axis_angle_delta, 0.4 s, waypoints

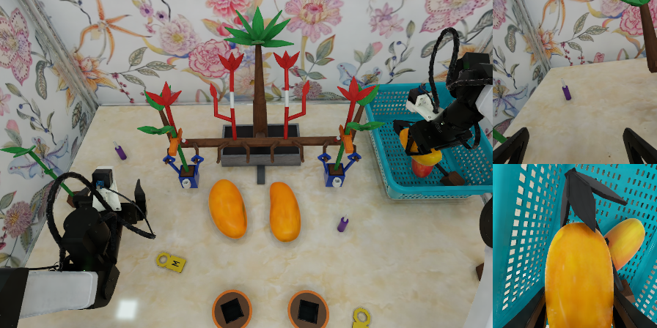R 479 -365 118, 23 7 -97, 30 -95 0, 54. L 367 342 125, 97 19 -16, 16 -97 -21, 93. Camera -2 -1 710, 59 7 -80, 4 -100 -5

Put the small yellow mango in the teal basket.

right position: 0.0 0.1 -5.8; rotation: 0.41 0.43 -0.80 3.6; gripper: 5.2
left position: 0.0 0.0 0.0
